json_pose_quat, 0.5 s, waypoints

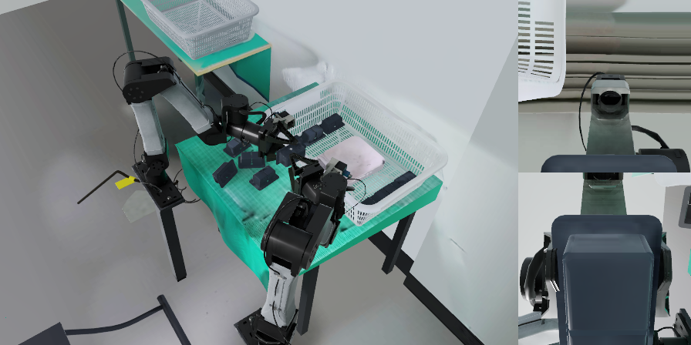R 278 7 210, 7 100 0, 0 0 -100, 52. L 311 55 207, 48 -88 -1, 1 -1 100, 54. Camera -263 -656 1124, 37 56 -74, 84 -55 0
{"right": {"position": [0.278, 0.007, 0.210], "rotation": [0.706, -0.708, 0.025, -0.028], "gripper": 0.052}, "left": {"position": [0.311, 0.055, 0.207], "rotation": [0.680, 0.690, 0.177, 0.174], "gripper": 0.054}}

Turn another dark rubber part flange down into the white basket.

{"right": {"position": [0.287, 0.023, 0.207], "rotation": [0.704, -0.709, 0.030, -0.031], "gripper": 0.040}, "left": {"rotation": [0.680, 0.690, 0.177, 0.173], "gripper": 0.049}}
